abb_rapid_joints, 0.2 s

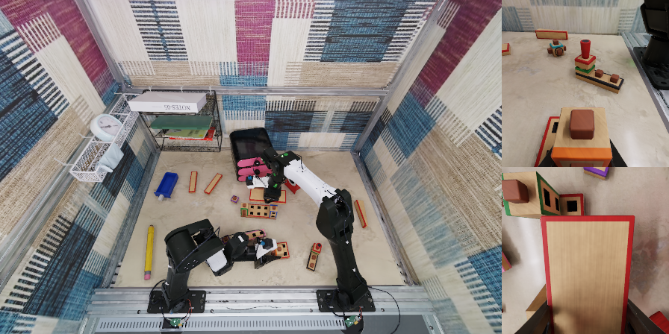R joints 31 129 122 -75 -10 -51, 387 -37 100, 0 22 -98, 99 -11 -3, 63. L joints -56 111 22 70 27 10, 157 -63 46, 10 -96 -27, -99 -10 0, 31. Camera -105 47 911, 63 -1 -78, -1 -100 1
T_ROB_R: MoveAbsJ [31.4,129.3,121.5,-74.8,-10.5,-51.2], vmax, fine, tool0;
T_ROB_R: g_MoveTo 63.2;
T_ROB_L: MoveAbsJ [-55.6,110.7,22.2,70.2,27.0,10.1], vmax, fine, tool0;
T_ROB_L: g_MoveTo 31.2;

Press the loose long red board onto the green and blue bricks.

T_ROB_R: MoveAbsJ [31.5,129.5,122.0,-75.2,-10.4,-51.1], vmax, fine, tool0;
T_ROB_R: g_MoveTo 22.1;
T_ROB_L: g_MoveTo 0.0;
